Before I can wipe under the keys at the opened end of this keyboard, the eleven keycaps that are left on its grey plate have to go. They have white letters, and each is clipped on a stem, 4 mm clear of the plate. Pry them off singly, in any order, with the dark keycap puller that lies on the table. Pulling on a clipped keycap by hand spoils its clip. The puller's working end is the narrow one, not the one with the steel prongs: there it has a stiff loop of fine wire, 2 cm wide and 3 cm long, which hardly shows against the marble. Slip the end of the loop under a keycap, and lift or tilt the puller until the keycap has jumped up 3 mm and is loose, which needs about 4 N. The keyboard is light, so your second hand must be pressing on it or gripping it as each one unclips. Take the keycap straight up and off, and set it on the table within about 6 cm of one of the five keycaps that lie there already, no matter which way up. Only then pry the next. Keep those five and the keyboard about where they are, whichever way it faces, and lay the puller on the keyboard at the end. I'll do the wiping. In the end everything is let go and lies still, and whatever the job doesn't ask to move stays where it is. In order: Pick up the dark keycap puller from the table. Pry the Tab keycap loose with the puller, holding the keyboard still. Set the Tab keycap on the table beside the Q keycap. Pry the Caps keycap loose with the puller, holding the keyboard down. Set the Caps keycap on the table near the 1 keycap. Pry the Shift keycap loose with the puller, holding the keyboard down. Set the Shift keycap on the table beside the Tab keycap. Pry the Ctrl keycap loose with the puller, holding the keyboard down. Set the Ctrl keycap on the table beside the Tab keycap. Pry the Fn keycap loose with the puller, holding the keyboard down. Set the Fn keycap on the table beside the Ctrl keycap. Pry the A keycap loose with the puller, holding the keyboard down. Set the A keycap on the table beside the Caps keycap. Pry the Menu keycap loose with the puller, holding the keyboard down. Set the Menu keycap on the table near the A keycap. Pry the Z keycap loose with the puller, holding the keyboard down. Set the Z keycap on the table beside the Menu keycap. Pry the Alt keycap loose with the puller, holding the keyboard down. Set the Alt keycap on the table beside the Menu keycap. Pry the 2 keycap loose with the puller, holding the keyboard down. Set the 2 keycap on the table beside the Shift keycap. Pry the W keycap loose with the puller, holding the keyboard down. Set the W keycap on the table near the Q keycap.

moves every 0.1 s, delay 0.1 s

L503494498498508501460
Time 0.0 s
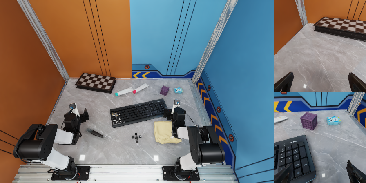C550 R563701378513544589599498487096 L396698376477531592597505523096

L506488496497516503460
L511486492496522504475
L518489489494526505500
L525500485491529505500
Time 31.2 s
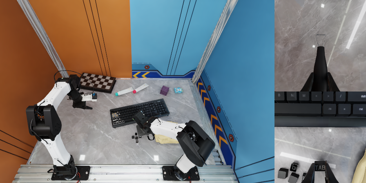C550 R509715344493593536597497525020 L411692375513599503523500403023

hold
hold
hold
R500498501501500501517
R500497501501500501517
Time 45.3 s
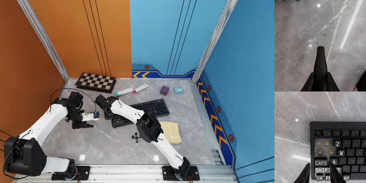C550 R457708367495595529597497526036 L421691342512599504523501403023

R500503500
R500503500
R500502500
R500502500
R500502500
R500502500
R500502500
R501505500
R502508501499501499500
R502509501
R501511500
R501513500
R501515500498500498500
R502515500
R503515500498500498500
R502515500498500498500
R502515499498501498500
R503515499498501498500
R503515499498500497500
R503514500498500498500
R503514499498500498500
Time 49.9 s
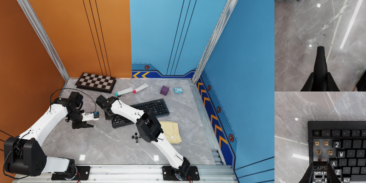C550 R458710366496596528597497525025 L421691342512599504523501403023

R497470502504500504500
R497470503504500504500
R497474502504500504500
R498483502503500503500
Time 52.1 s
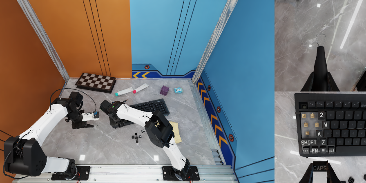C550 R470704352497596528597496525025 L421691342512599504523501403023

R516492468502501503500
R517493468502501503500
R517494468502501504500
R518495470502501504500
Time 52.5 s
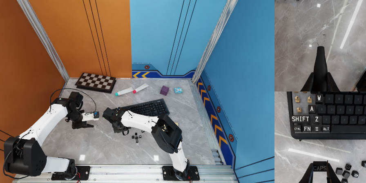C550 R477706341498596528596495526025 L421691342512599504523501403023

R518499469502502504500
R515501472502502504500
R514503474502502504500
R509500481502502504500
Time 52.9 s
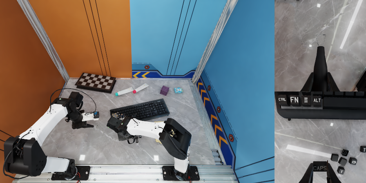C550 R484709331498596527596494526025 L421691342512599504523501403023

R505501487502502504500
R502502492502502504500
R503504493502501503500
R503504493501501503500
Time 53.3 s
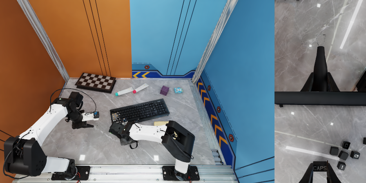C550 R486713327498596528597495525025 L421691342512599504523501403023

R502501494501501503500
R500498495502501503500
R499498496502500503500
R499499497502500503500
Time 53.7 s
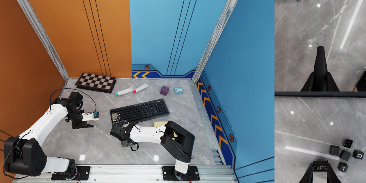C550 R486715326498596528597495525025 L421691342512599504523501403023

R500501498
R500500499
R500498499
R500497499
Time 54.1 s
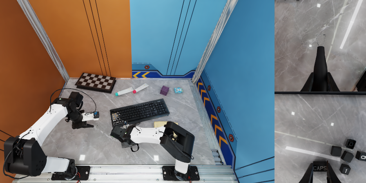C550 R486717326496596529597496525025 L421691342512599504523501403023

R501497498
R502497498
R502497498
R500496498
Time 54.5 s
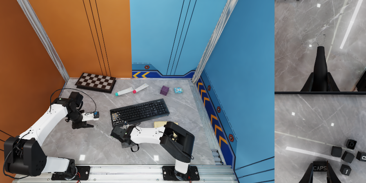C550 R487717326496596529597496525025 L421691342512599504523501403023

R499496499
R500497499
hold
hold
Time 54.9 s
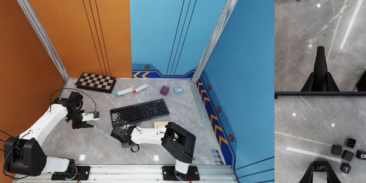C550 R486716325495595530597497525025 L421691342512599504523501403023

hold
hold
R501499500499500500521
R500498500500500500521
R497483502502500505513
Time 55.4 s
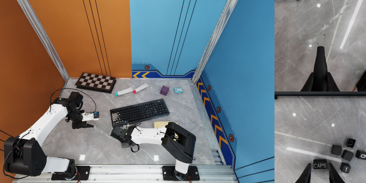C550 R486716325495595530597497525044 L421691342512599504523501403023

R493468504504500510500
R490456505506500514500
R492466504505500510500
R497472511502500504500
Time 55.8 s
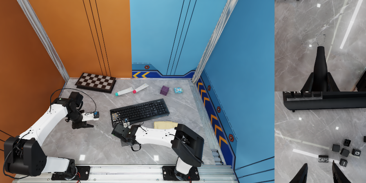C550 R484704327483592535597508525045 L421691342512599504523501403023

R501475519
R500476520498499498500
R499479530497498498500
R501489534495497496500
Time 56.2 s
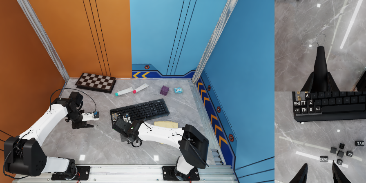C550 R484696332483592537597509523045 L421691342512599504523501403023

R502496536494497494500
R502503539493496494500
R502505539492495494500
R501506538492494495500
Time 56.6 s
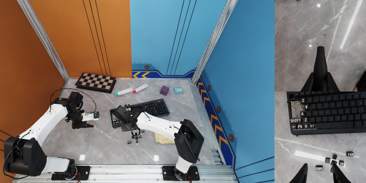C550 R486694345489594533598504521045 L421691342512599504523501403023

R501509539492494495500
R501511539492494495500
R500513537492495495500
R501517538492495495500
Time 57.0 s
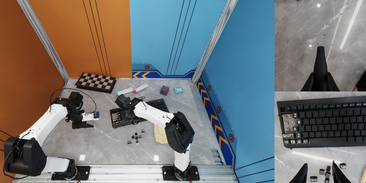C550 R487696359493596528598501521045 L421691342512599504523501403023

R502519538492495496500
R502521535492495496500
R503527532494496497500
R502533528495496498500
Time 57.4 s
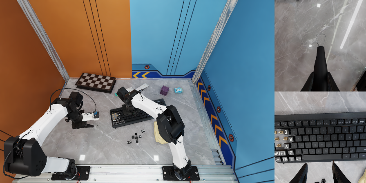C550 R488700371497597524598497522045 L421691342512599504523501403023

R500532517496496500500 L511499510
R497528512497496501500 L522498519
R494521509499497503500 L532498528
R495519506499497503500 L535496534503498499490
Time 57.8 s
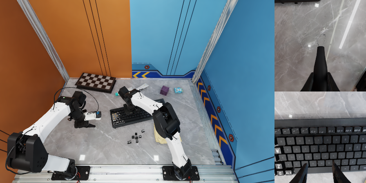C550 R489706374499597523597496524045 L426693345512599500521498402023

R497521504498498502500 L529495530504496499490
R497520503497498501500 L526499528504496499490
R497519504497498501500 L523501525503496500490
R497519503497498501500 L521503523503497500490
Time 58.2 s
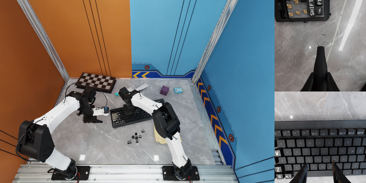C550 R489708374498597523597496524045 L435694352513599501522498402023

R498519503497498501500 L518502521503497500490
R498517503497498501500 L512500517504497500490
R498518502497498501500 L509501514504498500490
R499519502497498501500 L506503511504498500490
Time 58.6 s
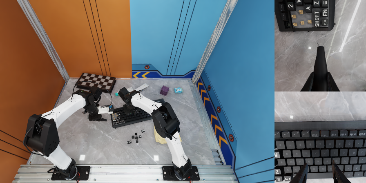C550 R489709375498597523597496524045 L439696355513599501523498403023

R499520502497498501500 L505505510503499500490
R499520502497498501500 L504506508
R498519502497498501500 L504509506
R499519502497498501500 L503510504
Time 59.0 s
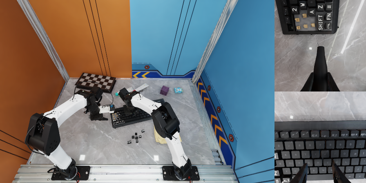C550 R489710375498597524597496524045 L441697357513599503524500403023

R499519502497498501500 L503510503
R499518501496498501500 L502507503
R499516502496498501500 L501504503
R499516502497498501500 L500503503
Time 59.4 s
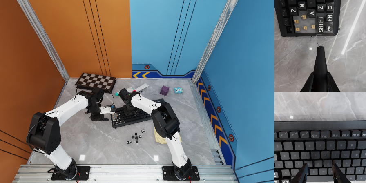C550 R489711374498597523597497524045 L441699357513599503524500403023

R499515502497498500500 L500502502
R499513502 L500502501
R499507502 L500502501
R499507501 L500502500
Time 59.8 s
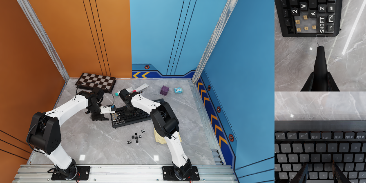C550 R488713375497598522597498526045 L441699358513599504524501403023

R499506501
R500506500
R500506500
R501506500
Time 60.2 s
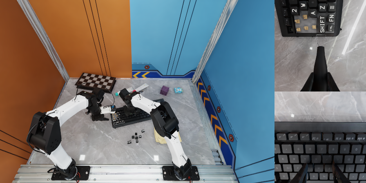C550 R488713375496598522596498526045 L441700358512599504524501403023

R501506499
R501506499
R501506499
R501506499
R502506499
R501506499 L500502500
R500506500 L500505500499500500490
R500506500 L500506500
R501506499 L500507501498500500490
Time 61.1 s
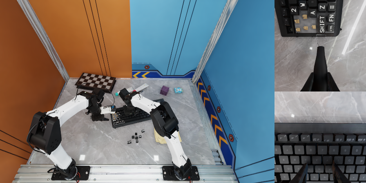C550 R488713376496598522596498526045 L441701358512599503524500403023

R502506499 L500506501
R502506498 L501505501
R502506498 L502503502
R502506498 L502503502
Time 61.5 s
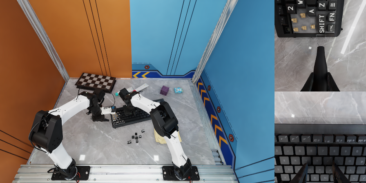C550 R487713376496598522596498526045 L441703358512599502524499403023

R502506498 L503503502499501500490
R502506498 L504503501
R502506498 L504502501
R502506498 L505501502500501499490
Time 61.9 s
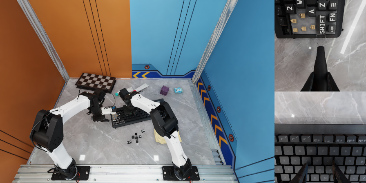C550 R487713376496598522596498526045 L442703358512599502524499403023

R502506498 L504501502
R502506498 L504500502
R502506498 L502499502
R502506498 L502499502
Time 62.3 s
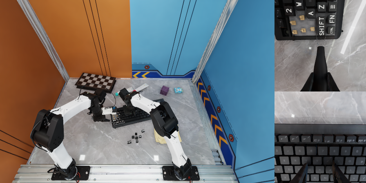C550 R487713376496598522596498526045 L442704358512599502523499403023

R502506498 L502499502
R502506498 L502499502
R502506498 L502499502
R502506498 L502499502
R502506499 L502499501
R502506498
R502506498
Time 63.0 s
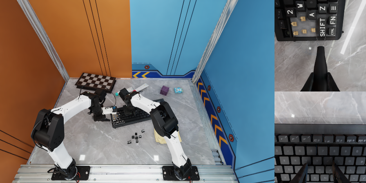C550 R487713376496598522596498526045 L443704359512599501523499403023

R502506498
R502506498
R502506498
R502506498
R501507499 L501499497507500501490
R500508500 L502500495512500503490
R500507500 L502500492519500505490
R501508499 L500499491522500507490
R501508499 L499500491523499507490
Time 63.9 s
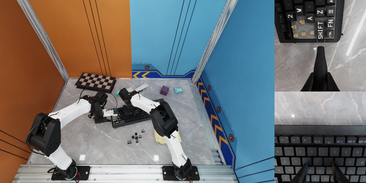C550 R487713376496598522596498526045 L445704357509598516522514403023

R502508498 L499501491522499507490
R502508498 L491499492516499504490
R502508498 L483498493509499503490
R501507498 L481495494503499501490
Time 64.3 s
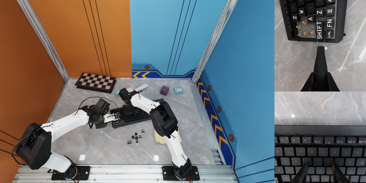C550 R487713376496598522596498526045 L444703354504594533521531407023

R502508498 L484492495
R502508498 L490483498
R502508498 L495475499
R500493500502501501500 L491471497499501499490
